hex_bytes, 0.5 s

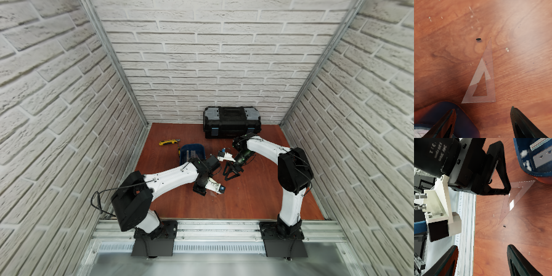R 108 662 276, -64 54 -55, -2 70 71, 55. L -7 721 241, 11 99 3, -39 7 -92, 67. Camera 799, 1 78 63, 100 -1 0

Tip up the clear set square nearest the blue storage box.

7FF8047FA8008008005F68587E28BE7F07FB8AC438
